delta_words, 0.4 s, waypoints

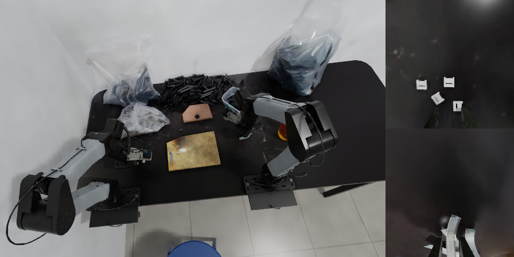R 211 835 427, 0 100 3, 64 -2 77, 20. L -258 829 296, 28 96 7, -1 8 -100, 25. Camera 854, -1 88 48, 100 2 0

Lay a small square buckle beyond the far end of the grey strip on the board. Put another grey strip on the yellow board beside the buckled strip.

R right 0 tipaway 0 close 20 L left 1 tipaway 0
